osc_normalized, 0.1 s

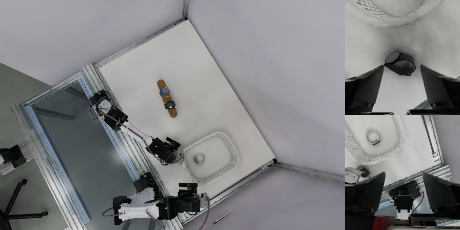R 192 -392 241, 50 -24 -83, -42 -91 0, 85. L 219 -150 42, 38 -34 -86, -80 -58 -13, 84. Camera 246 -106 1397, 7 10 -99, 86 -51 1

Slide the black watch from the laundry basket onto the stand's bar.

[0.000, 0.000, 0.000, 0.000, 0.000, 0.000, -0.99, 0.004, 0.003, -0.001, 0.000, 0.000, 0.000, -1.00]
